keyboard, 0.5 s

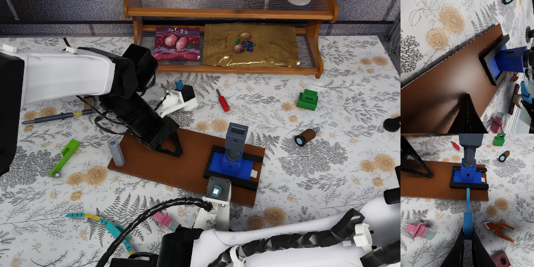R 33 534 190, 21 69 69, 97 -5 -24, 14. L -43 566 367, 59 79 -17, 53 -53 -66, 0. Camera 590, 1 81 59, 100 -1 0

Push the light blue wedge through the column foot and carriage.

R> d3 f10 w14 i1 x14
